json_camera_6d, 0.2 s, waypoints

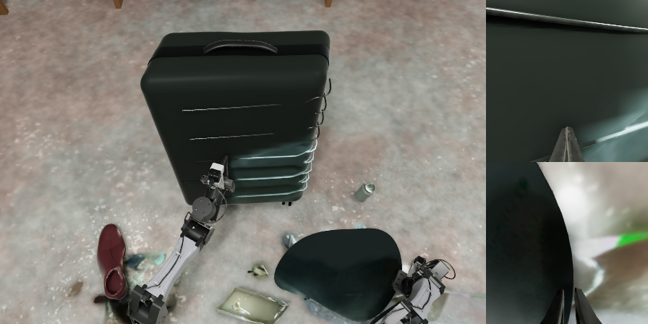R 577 458 1333, 2 34 94, 83 51 -20, 12. L -53 -7 1136, 29 -93 23, 95 26 -14, 0. Camera 1436, -1 -46 -89
{"right": {"position": [0.577, 0.458, 1.333], "rotation": [0.551, -0.787, 0.277, 0.834, 0.513, -0.202], "gripper": 0.012}, "left": {"position": [-0.053, -0.007, 1.136], "rotation": [-0.065, -0.258, -0.964, 0.955, 0.264, -0.135], "gripper": 0.000}}

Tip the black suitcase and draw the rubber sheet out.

{"right": {"position": [0.589, 0.453, 1.317], "rotation": [0.526, -0.817, 0.235, 0.847, 0.476, -0.239], "gripper": 0.044}, "left": {"position": [-0.054, 0.013, 1.109], "rotation": [-0.083, -0.211, -0.974, 0.962, 0.240, -0.134], "gripper": 0.000}}
